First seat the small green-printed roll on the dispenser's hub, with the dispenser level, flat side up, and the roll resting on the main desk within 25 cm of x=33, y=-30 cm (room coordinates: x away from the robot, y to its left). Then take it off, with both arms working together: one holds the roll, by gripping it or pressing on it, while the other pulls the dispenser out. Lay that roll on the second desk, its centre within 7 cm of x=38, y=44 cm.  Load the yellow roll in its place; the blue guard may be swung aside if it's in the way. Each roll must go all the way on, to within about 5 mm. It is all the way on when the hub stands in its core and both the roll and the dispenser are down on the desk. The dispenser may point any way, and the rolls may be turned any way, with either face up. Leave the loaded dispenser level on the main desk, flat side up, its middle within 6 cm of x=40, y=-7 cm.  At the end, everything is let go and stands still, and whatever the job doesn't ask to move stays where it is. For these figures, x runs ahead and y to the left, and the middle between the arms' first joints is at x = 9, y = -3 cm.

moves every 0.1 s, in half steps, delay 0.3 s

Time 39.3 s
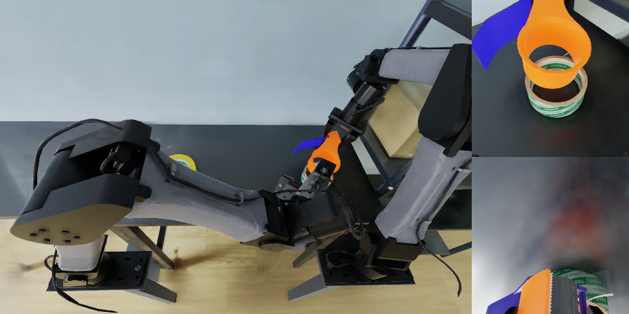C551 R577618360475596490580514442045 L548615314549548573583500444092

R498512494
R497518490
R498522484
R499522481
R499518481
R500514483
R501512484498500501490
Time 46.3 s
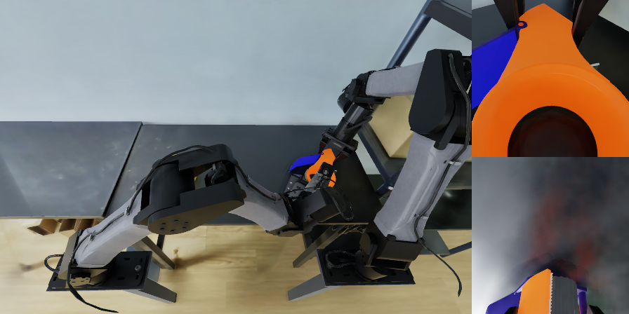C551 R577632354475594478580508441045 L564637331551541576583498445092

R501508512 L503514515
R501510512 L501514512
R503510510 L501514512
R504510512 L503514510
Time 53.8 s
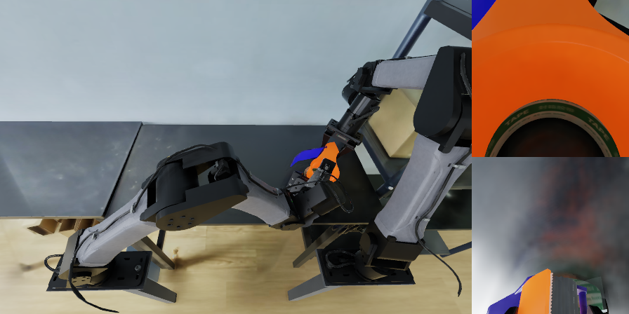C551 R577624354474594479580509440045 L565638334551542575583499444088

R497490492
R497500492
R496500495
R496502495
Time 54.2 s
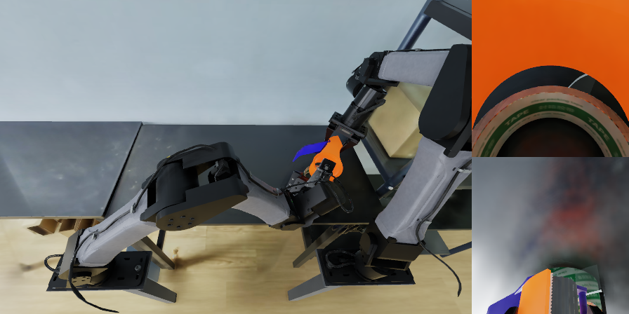C551 R577619355476595483580510441045 L565638334551542575583499444088

R498502497
R496502498
R496502498
R496502498
R496502498
R496502498
R498502497
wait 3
R500500503 L500498500
R501500509 L499498498
R505496521 L492494489
R509496530 L484490482
R509496530494500502490 L458486466
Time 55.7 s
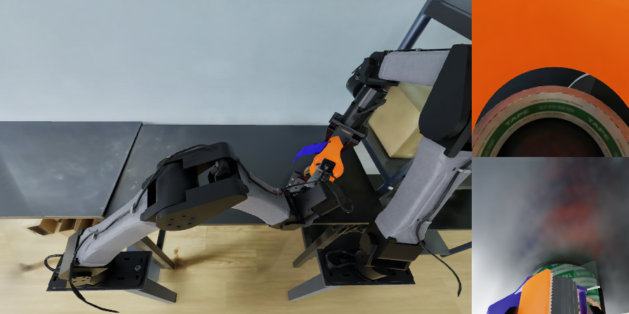C551 R577618355476595482580510441045 L565638334551542575583499444088

R510496525492500503490 L435482448
R509504509490500503490 L442474451
R504510499490500503490 L438466458500500503490
R505514496490500503490 L431458469
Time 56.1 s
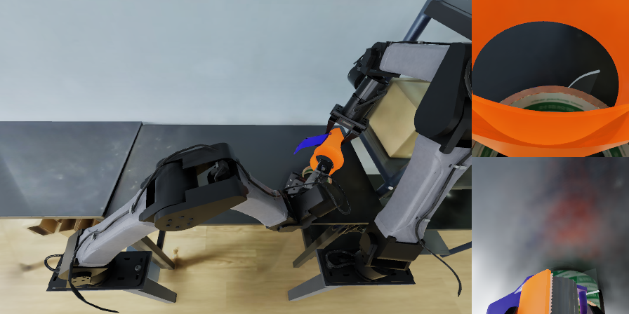C551 R578614361477596485580511441045 L561638332550541576584498445088

R506514498490500503490 L416452472
R506516501492500503490 L411444483500498497490
R504518499492500503490 L414438490503496493490
R503520498492500503490 L416432497503496490490
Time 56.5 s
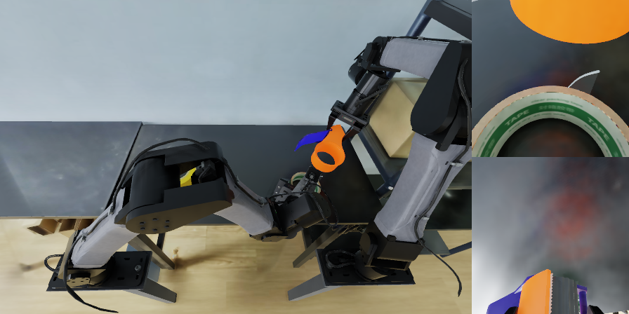C551 R579612362476596484580510441045 L549638327549544576584502445088

R504520499494500502490 L447434501502496486490
R504520499494500502490 L447432509503498483490
R506520501494500502490 L438436517503498483490
R506520501494500502490 L415440522503496488490
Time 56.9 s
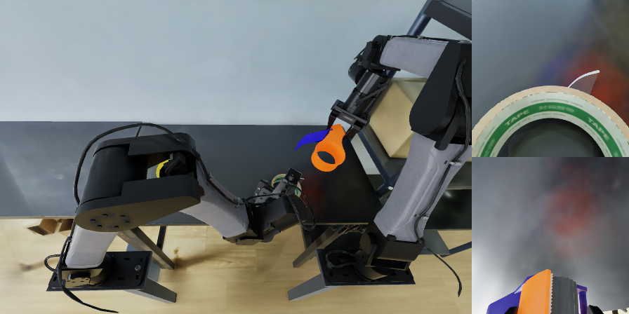C551 R579612361476596483580509441045 L536636325546546576584505446088

R506520501494500502490 L442442519503498488490
R504520499494500502490 L450442516502502486490
R506520501494500502490 L443446514502504489490
R504518502 L421448517501504492490
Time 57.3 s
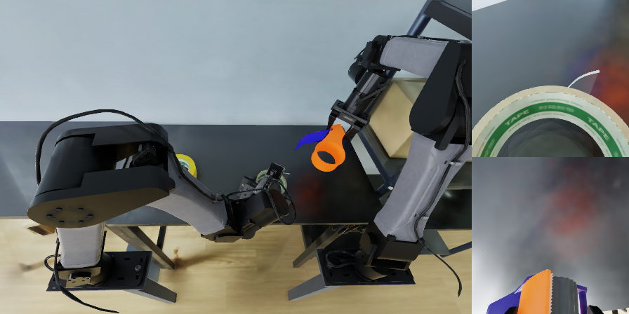C551 R579612361476596483580509441045 L524632328544545578586503450088

R504514502 L443450514503504490490
R504512502 L448452513503506490490
R503512500 L444458511504506492490
R504512499 L423460516504506495490
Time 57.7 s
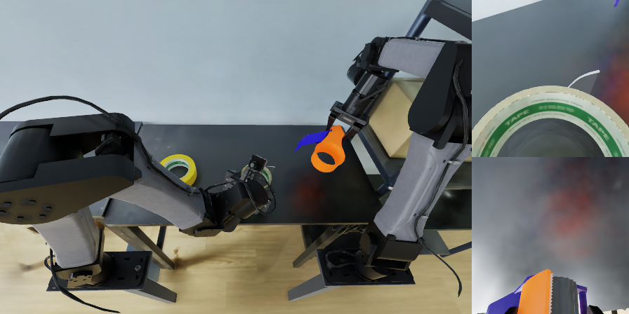C551 R579613361476595482580509441045 L513629331542544579588501452088

R504510499 L445460513504506492490
R503510500 L449460515504508492490
R503508500 L446466514504508492490
R503508500 L425470519505506494490
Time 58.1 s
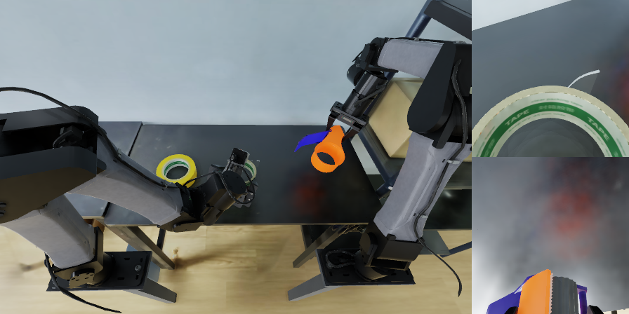C551 R579614362476595481581509441045 L502626334541545580589501454088

R504508499 L448470510505508494490
R504508499 L453470510504510492490
R504508499 L451470514504512492490
R503508500 L429472522505508494490
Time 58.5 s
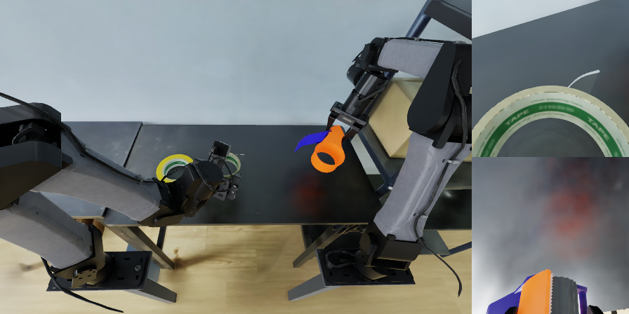C551 R579614362476595481581509441045 L491626338539545581590501456088

R503508500 L451474511507510493490
R503508500 L457474506507514493490
R503506500 L453476510507514493490
R503506500 L433474516508512494490
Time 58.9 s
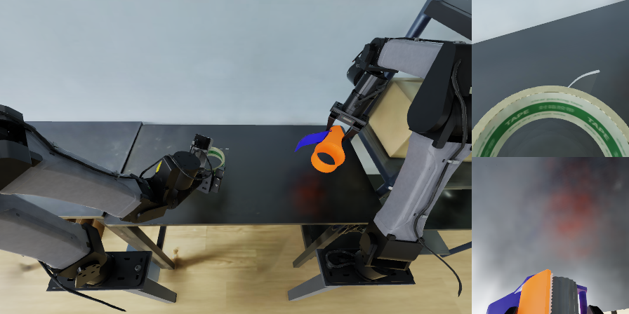C551 R579614362476595481581509441045 L480625342537545581591500459088

R503506500 L457472509510512493490
L462472503510516493490
L458474500510518493490
L435474505511514495490
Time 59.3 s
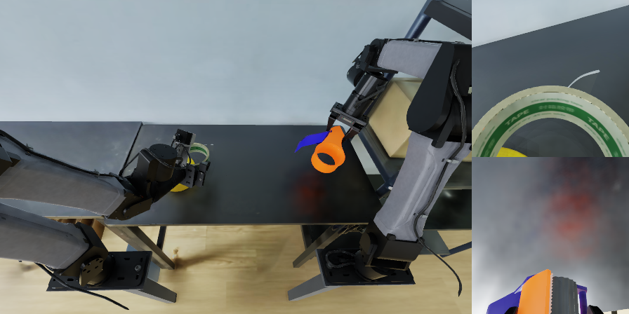C551 R579615361476595481580508441045 L468625347534546582592499462088

L459474498509516496490
L467476492510520497490
L460480489509520499490
L437488488506516498490
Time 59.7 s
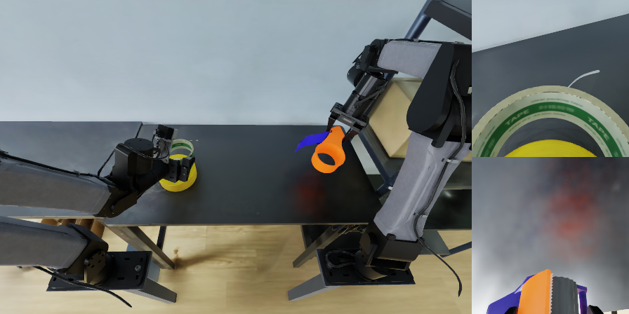C551 R579615361476595480580508441045 L457624350533545583593497464088

L460492482504516499490
L468494479504520499490
L464496477503522500490
L438496483504518502490
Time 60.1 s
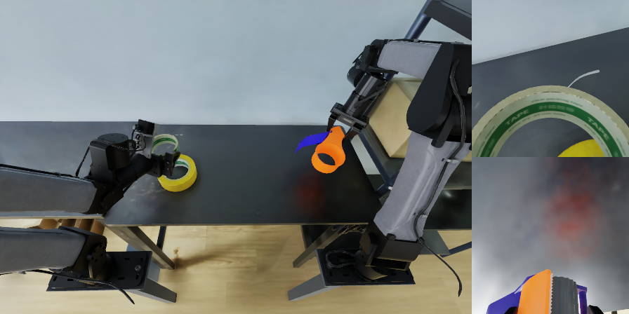C551 R579615361476595480580508441045 L445622352532543584594496466088

L466494480506520501490
L476490480507522500490
L470488482507524500490
L445490485507518500490
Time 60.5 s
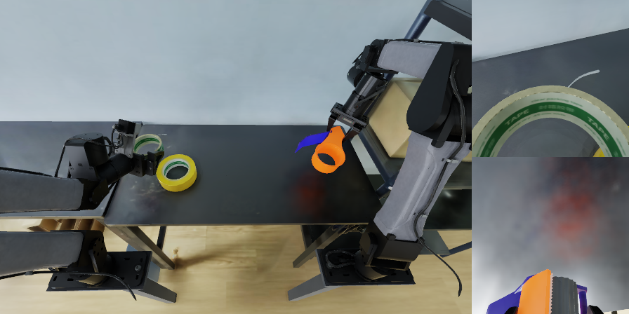C551 R579615361476595480580508441045 L433623352531544584595496468088

L470488489506520501490
L477484489508524501490
L469484488510524500490
L445490485507518500490
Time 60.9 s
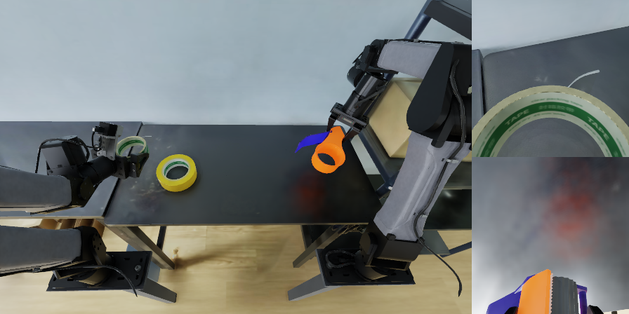C551 R579615361476595480580508441045 L422624351530544585595495469088

L471488487507518500490
L478486486509522499490
L469488485509522499490
L445490485508516497490
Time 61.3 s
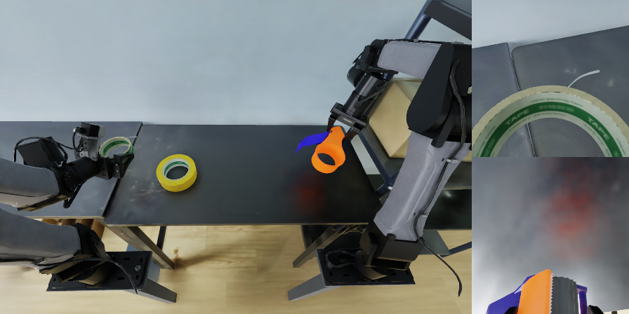C551 R579615361476595480580508441045 L410625350529544585595496470088

L468486486509518499490
L477488485509520499490
L473494483508520497490
L451498484508516494490
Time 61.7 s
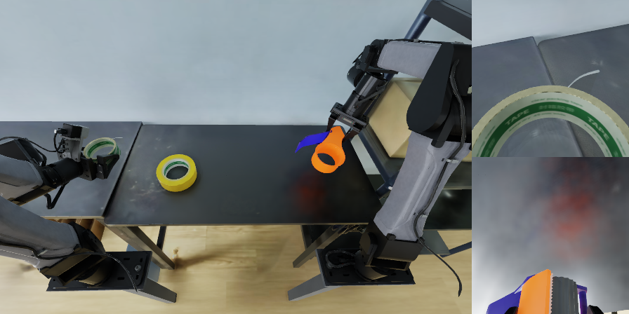C551 R579615362476595481580508441045 L399625350529544585595497470088

L472492486508514494490
L481496487510516493490
L486498488510516493490
L476502490509514491490
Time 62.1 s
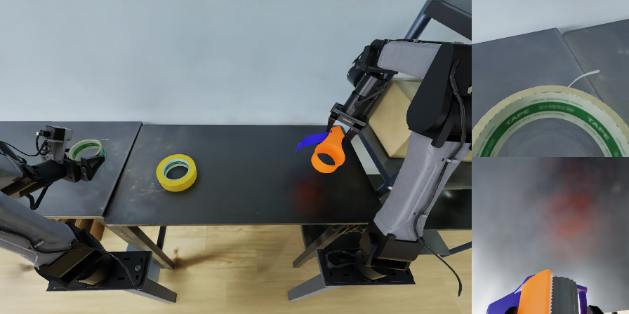C551 R579615362476595481580508441045 L387627349528545585595498469088

L493492490510512493490
L509494491511514492490
L519500492511512492490
L514502492510512490490
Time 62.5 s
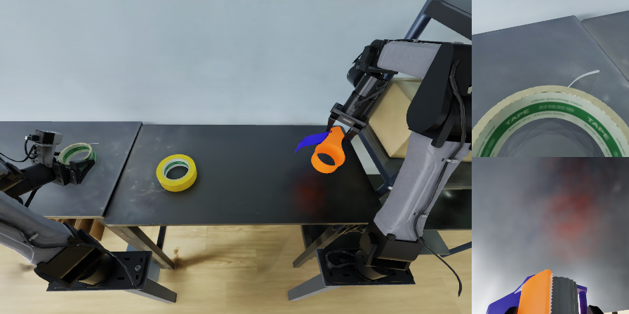C551 R579615362476595481580508441045 L380631349529546584595498468088

L516498495511510492490
L518490497514510495490
L522488499515510494490
L522488499515510494490
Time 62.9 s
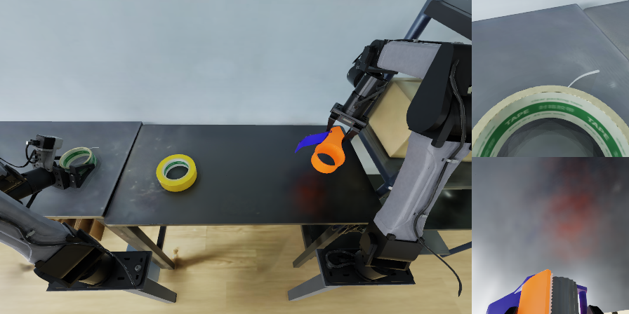C551 R579615362476595481580508441045 L380635348531547583594496467088

L523492498514510495490
L526494496513510493490
L526494496513508493490
L527494493510508493490
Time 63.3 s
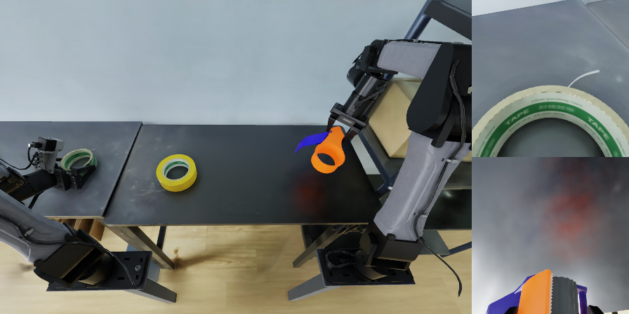C551 R579615362476595481580508441045 L380637349531545583594497466088

L527494490507506493490
L529496489504506492490
L529496489504506492490
L528496487504506492490
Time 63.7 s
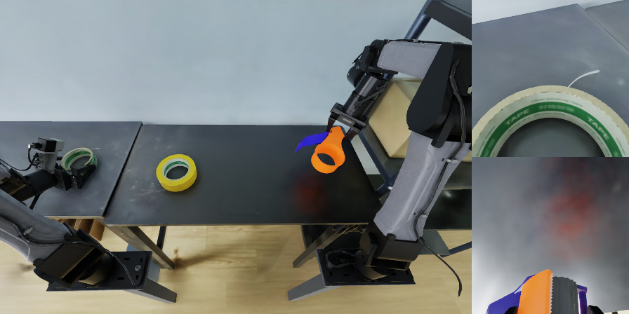C551 R579615362476595481580508441045 L379637349532543584594499465088

L528496487503506490490
L529496489503506490490
L529496489503506490490
L529496489503506490490
L529496489503506490490
L528496487503506490490
L528496487503506490490
L523496491503504493490
L519496492503504493490
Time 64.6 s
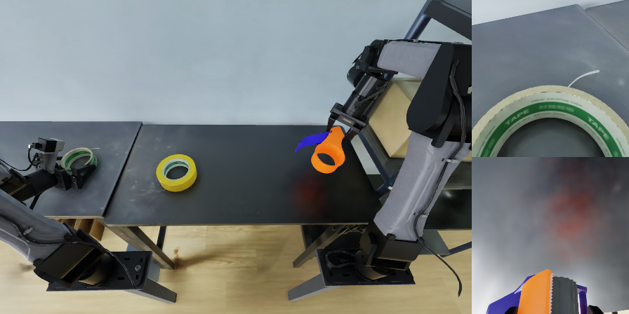C551 R579615362476595481580508441045 L380637349532542585594499465088

L519496492503504493490
L517496493501504494490
L517496493501504494490
L517496493501504494490
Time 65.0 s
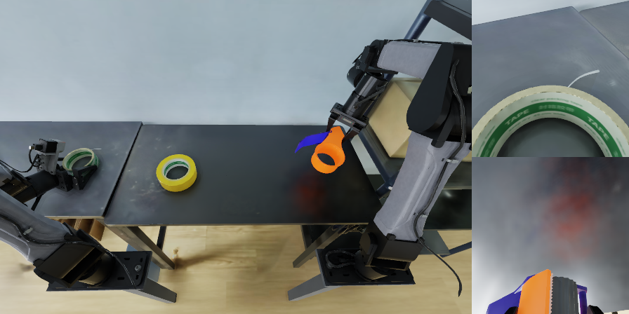C551 R579615362476595481580508441045 L381637349533542585593498464088

L517496493501504494490
L517496493501504494490
L515496494502504496490
L513496493
L508496497
L505496496
L505496496
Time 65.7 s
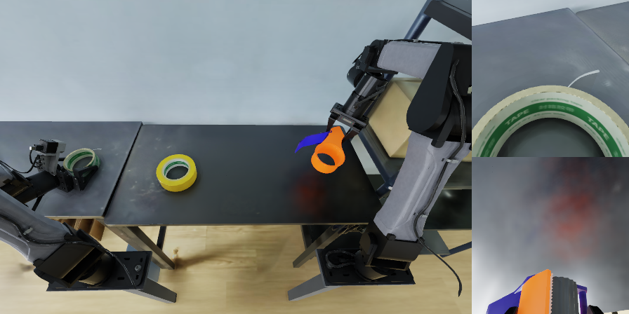C551 R579615362476595481580508441045 L382637349535541585593498463088

L505496496
L503496498
L503496498
L503496498
L503496498
L503496498
L503496498
L502496499
hold
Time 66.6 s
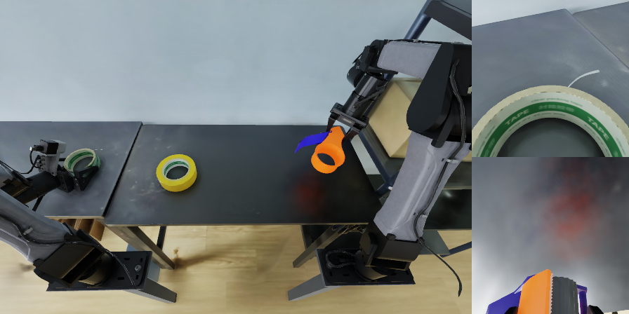C551 R579615362476595481580508441045 L383637348535540584593497462088

hold
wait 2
L500498500
L498502501
L496506501
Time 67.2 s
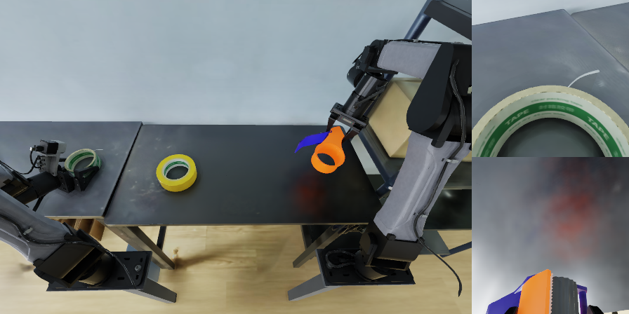C551 R579615362476595481580508441045 L383637348536540584593496462088

L496508501
L497510502
L496512501
L497512500500498500514
L498512501500498500505
L496512501500498500505
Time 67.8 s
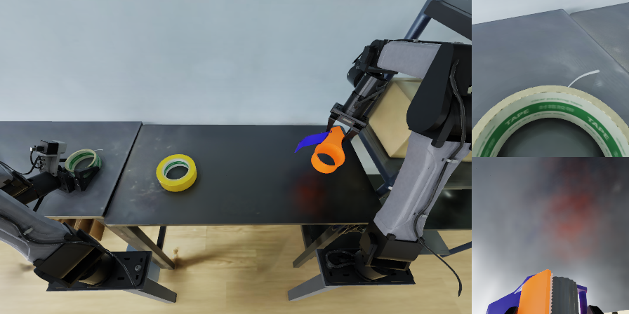C551 R579615362476595481580508441045 L383637348536540584593496462088

L491508504
L491508504
L491508504
L490502500
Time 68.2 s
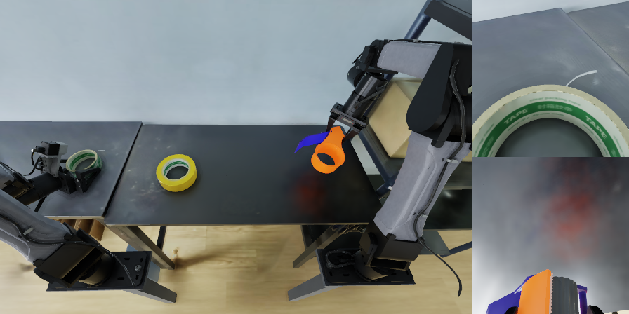C551 R579615362476595481580508441045 L384637347536540584592495462091

L488496497
L484478485
L478460476
L479432471
L481408474502502506500
L510396480496506508500
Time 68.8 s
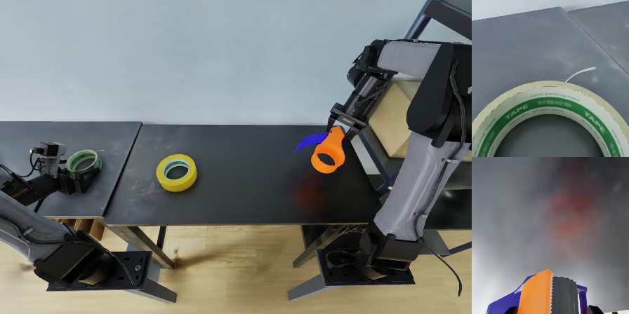C551 R579615362476595481580508441045 L384636345536541584593494464091

L539394482489508508500
L563416484480508507500
L572438487473506507500
L575456491470504507500
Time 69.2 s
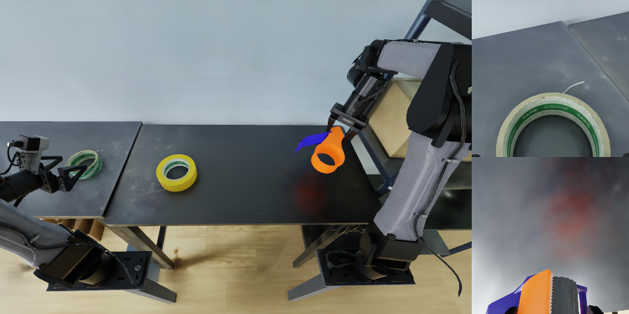C551 R579615362476595481580508441045 L383621341534543584593498463091

L547478493474500502500
L545482490472496503500
L549484489470494502500
L565468490469496508500
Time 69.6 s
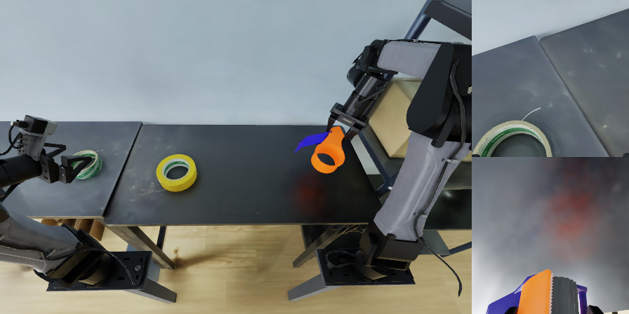C551 R579615362476595481580508441045 L396610339536552578590502457091

L543472494476494508500
L540478494476492508500
L543478494473492510500
L558466495473494514500
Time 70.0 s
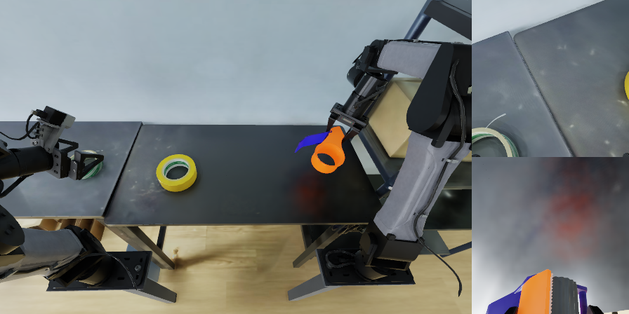C551 R579615362476595481580508441045 L407607337537562569589499454091

L533464501482492513500
L529470499482488513463
L536476499481486514463
L556470496478490518480
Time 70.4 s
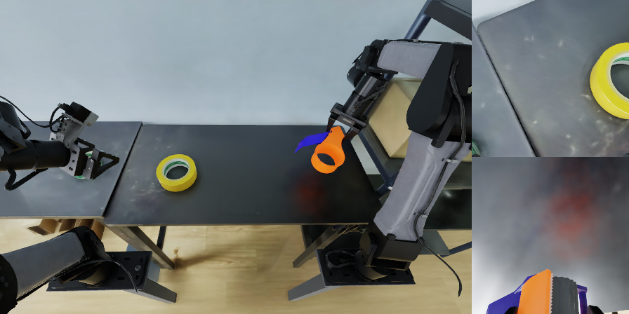C551 R579615362476595481580508441045 L419605334538572559586496450091

L532466504489486515500
L527466507489482515500
L535470507486482518500
L558466505484488519500
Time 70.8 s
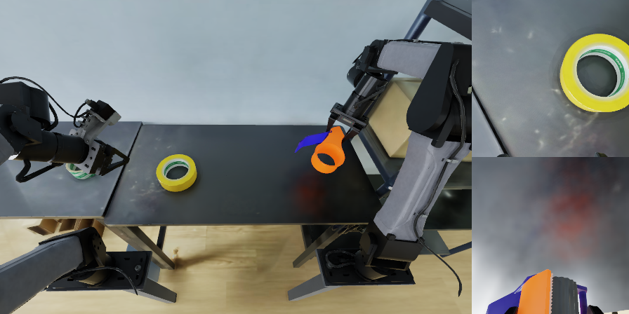C551 R579615362476595481580508441045 L430604330536580548584494446055

L532468514492484516500
L524484520491480514500
L523494525489480515500
L537492527492486516500
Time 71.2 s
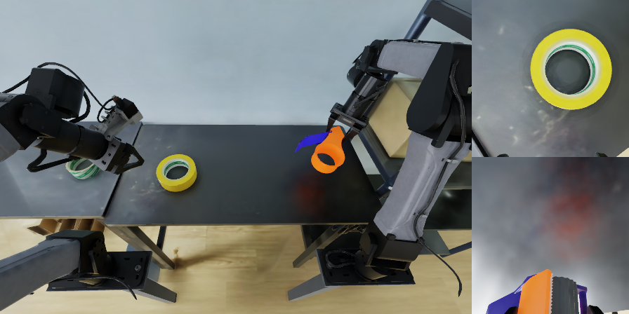C551 R579615362476595481580508441045 L440601327531587538583494444055

L533486533497486512500
L516482533504484509500
L511484536506484508500
L511488536506486508500
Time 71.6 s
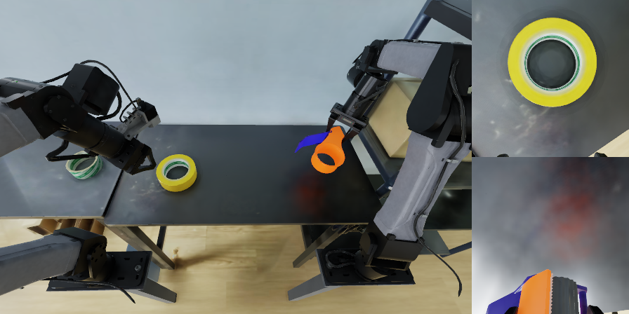C551 R579615362476595481580508441045 L446604326525593528584494446055

L515490538506490508500
L515488538506490505500
L514486539509492506500
L516486540511492505500
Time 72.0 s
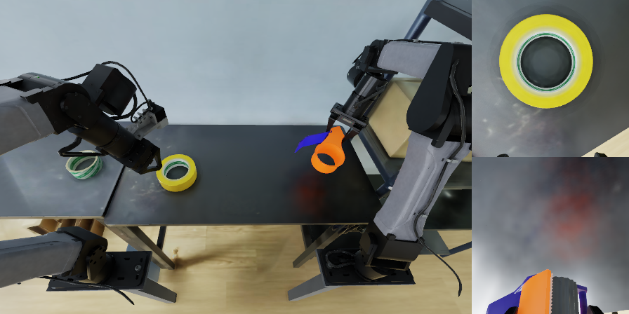C551 R579615362476595481580508441045 L448605326521595524585494448055

L514484539511492505500
L512484541511492502500
L510482542512492503500
L510480542514494502500
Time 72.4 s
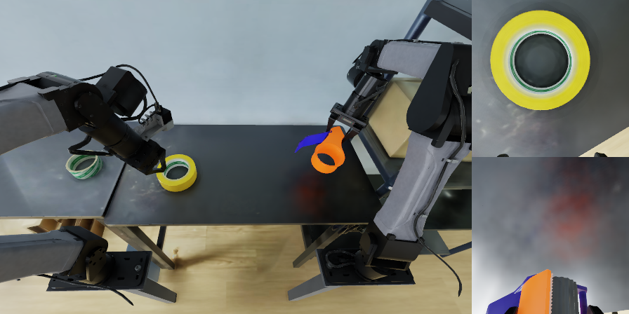C551 R579615362476595481580508441045 L450607325519596521585495448055

L509478540516494501500
L508476541516492501500
L508476541516492501500
L508476541516494501500
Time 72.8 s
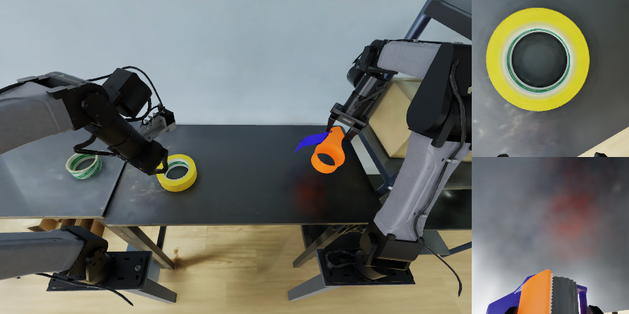C551 R579615362476595481580508441045 L450608326518596520585495448055

L508476541516494501500
L509476540516494501500
L509476540516494501500
L508476541516494501500
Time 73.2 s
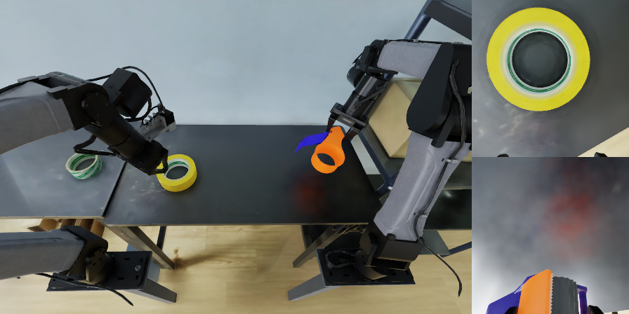C551 R579615362476595481580508441045 L450608326518596520586495449055

L508476541516494501500
L508476541516494501500
L506476540516494501500
L506476540516494501500
L500500500500500500500
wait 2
L500496507
L501494512
L501494512
L501494512
L500502524507498500500
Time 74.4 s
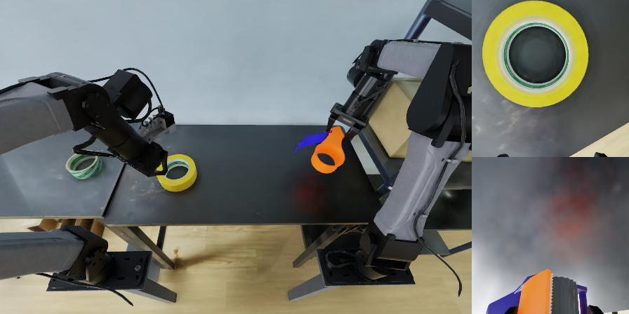C551 R579615362476595481580508441045 L450608324518597518586494449055

L499508536509498499500
L495524558510500500500
L493536582513498501500
L497538584514500499500
L498540590519502499500
L499540597520502498500
L498544600520502498500
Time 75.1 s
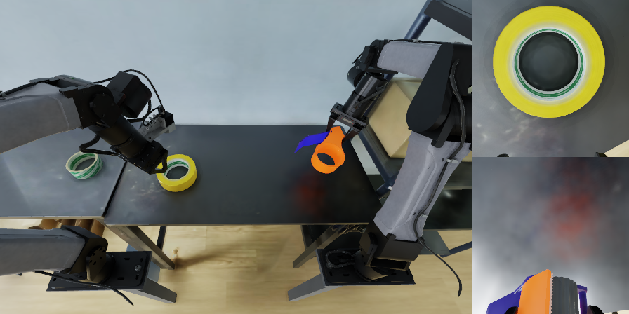C551 R579615362476595481580508441045 L448613330516597518587495450055

L500552589518502497500
L501552573518502497500
L503548562518502497500
L503530552516502498500
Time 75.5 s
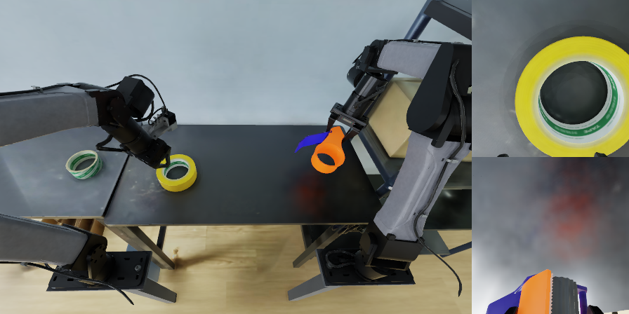C551 R579615362476595481580508441045 L447621340516596522587497450055

L506526545515500497500
L504524539513500498500
L503530532510500497500
L501528529509500499500
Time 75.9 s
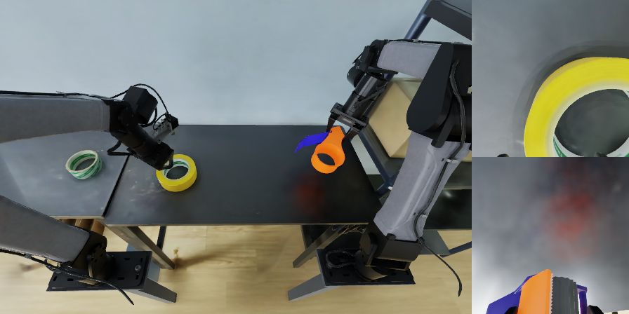C551 R579615362476595481580508441045 L447627344517595525586498449055

L501524529509500499500
L503520528509498499500
L502520526507498500500
L502520526507498500500
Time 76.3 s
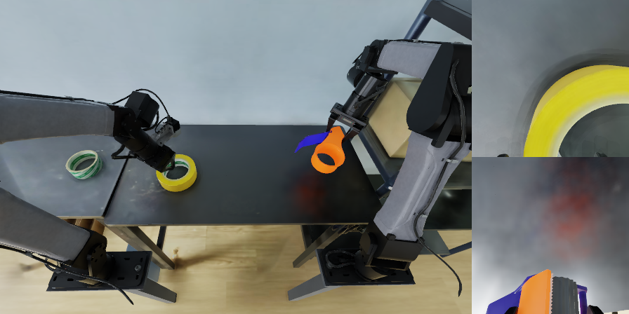C551 R579615362476595481580508441045 L447632345517595526586498449055

L500520524507498500500
L502514523507498500500
L501510522507498500500
L502506523507498500500
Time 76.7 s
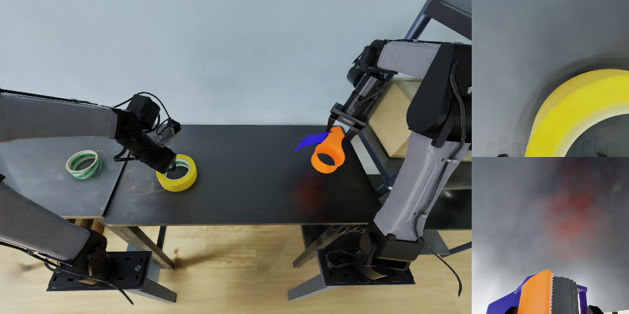C551 R579615362476595481580508441045 L447634345517595526586498449055

L501506522507498500500
L500506520
L500508520
L500506520
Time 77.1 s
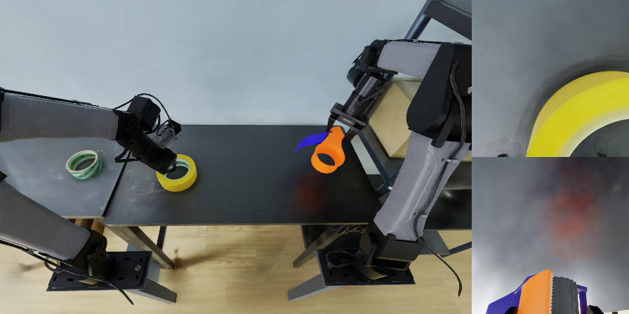C551 R579615362476595481580508441045 L447634345518595527586498449055

L500506520
L500506520
L500506520
L500506520
L500506520
L500504517
L499502513
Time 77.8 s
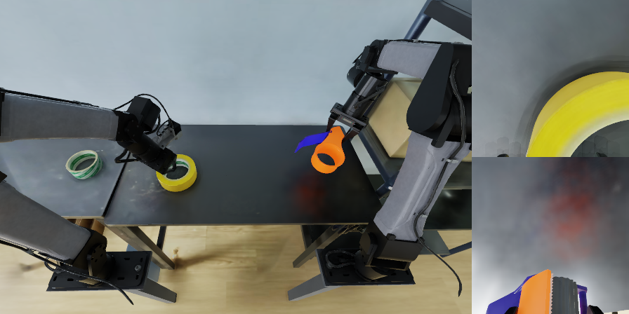C551 R579615362476595481580508441045 L447635346518595527586499449055

L497500510
L497500507
L496500505
L496500505
